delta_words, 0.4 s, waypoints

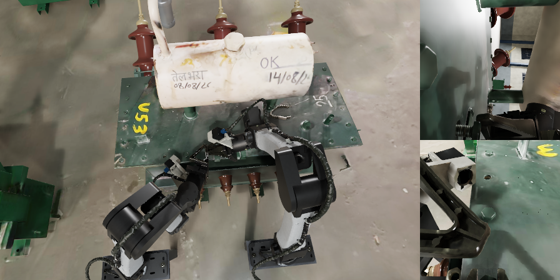R -15 780 284, -92 39 -10, -8 8 99, 16. L -30 773 268, 30 14 94, 3 -99 14, 92. Camera 803, -1 92 38, 100 1 0

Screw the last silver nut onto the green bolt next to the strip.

R right 1 up 6 tipleft 1 close 16 L left 1 down 12 near 1 tipnear 1 tipleft 2 open 1
